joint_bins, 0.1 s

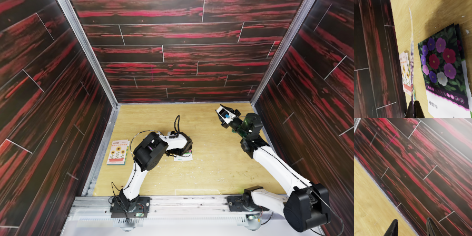R joints 12 66 46 20 -18 -39, 377 -165 333, 86 51 -2, 41 -66 63, 35. L joints -47 126 81 -81 -59 -42, 310 185 84, 43 80 -41, -15 -39 -91, 3. Camera -126 50 892, 63 1 -78, -1 -100 -2

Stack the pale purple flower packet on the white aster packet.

128 128 128 128 128 128 98 128 128 128 126 128 128 0
